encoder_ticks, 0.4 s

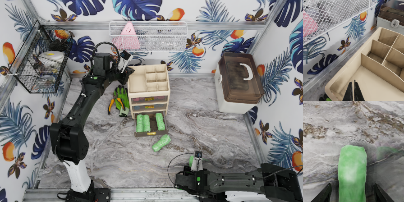R joints 78 69 21 -42 36 88, 125 -193 21, 57 -12 -81, -18 -98 1, 63. L joints -12 111 105 -23 31 19, 530 113 295, 63 -64 -44, -73 -68 -4, 5. Camera -86 26 944, 56 -1 -83, -1 -100 1
2937,2828,2290,1566,2461,3053,63,1915,3307,3244,1781,2397,2262,5

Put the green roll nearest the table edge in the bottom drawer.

2935,2828,2290,1570,2461,3048,49,1917,3320,3239,1742,2393,2259,5
